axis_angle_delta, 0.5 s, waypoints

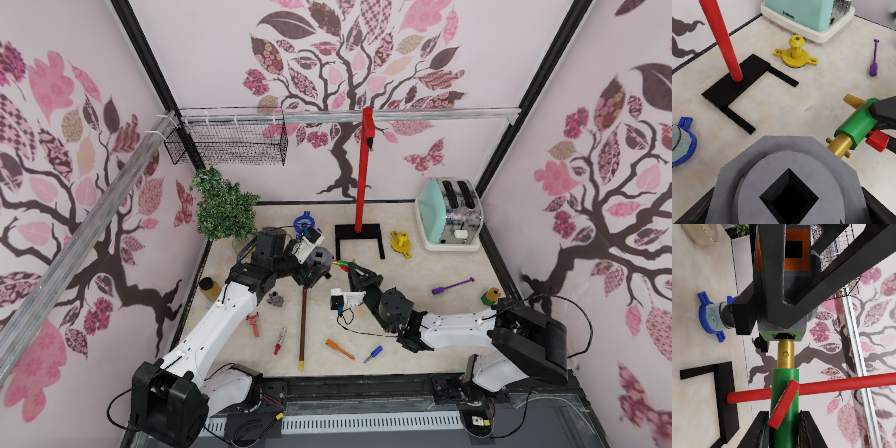R 275 12 216, 87 49 -2, 12 -18 98, 18. L 299 112 231, 50 -65 -57, -80 -60 -1, 78. Camera -127 63 894, 65 -1 -76, -3 -100 -1

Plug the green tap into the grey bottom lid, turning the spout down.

right position: 0.1 -0.2 -0.1; rotation: -0.45 0.56 -0.69 1.1; gripper: 0.0
left position: 0.1 0.0 0.1; rotation: -0.34 0.46 -0.82 0.4; gripper: 3.7
